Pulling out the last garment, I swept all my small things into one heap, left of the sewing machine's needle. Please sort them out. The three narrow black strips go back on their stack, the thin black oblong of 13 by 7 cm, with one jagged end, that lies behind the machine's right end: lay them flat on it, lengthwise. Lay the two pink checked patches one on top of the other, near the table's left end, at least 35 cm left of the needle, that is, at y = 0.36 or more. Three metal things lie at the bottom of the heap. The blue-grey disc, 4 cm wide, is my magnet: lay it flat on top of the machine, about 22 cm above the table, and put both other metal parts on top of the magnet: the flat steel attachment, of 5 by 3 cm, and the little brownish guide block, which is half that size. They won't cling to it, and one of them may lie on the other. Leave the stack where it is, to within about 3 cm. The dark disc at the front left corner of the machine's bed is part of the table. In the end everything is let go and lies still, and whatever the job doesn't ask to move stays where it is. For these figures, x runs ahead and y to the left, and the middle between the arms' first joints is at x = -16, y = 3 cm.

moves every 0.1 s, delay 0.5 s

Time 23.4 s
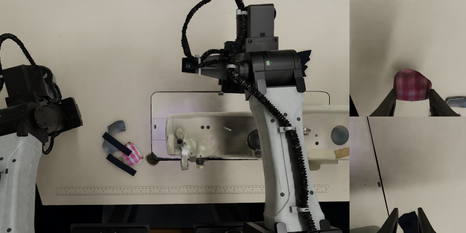C594 R533663270495599514506487599027 L436675242494600498595506531044

R461524499492515498500 L467492505499503495500
R462525498492515497500 L469494505499503495500
R462524494492515497504 L475498503500503495500
R462523492493516497500 L481501502500503495500
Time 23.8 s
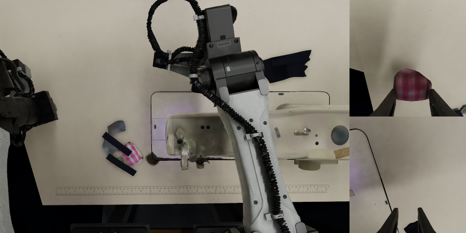C594 R518660270494598516517485597027 L422674245495600499595505530044

R463523491493516497500 L487503501500503495500
R464524486493515496500 L492503503501502495500
R466525482493515496500 L495503503502502496500
R468526479493515495500 L496501504503501497500
